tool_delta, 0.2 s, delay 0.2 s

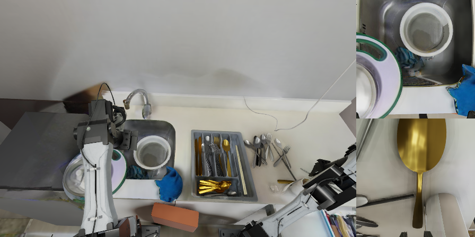R 653 794 299, -24 97 3, -6 2 -100, 16. L -193 583 350, 2 90 43, 100 -1 -3, 92. Camera 877, 2 78 63, 100 -3 0

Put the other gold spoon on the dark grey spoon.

R512506519499496505499 L500500500500500500500
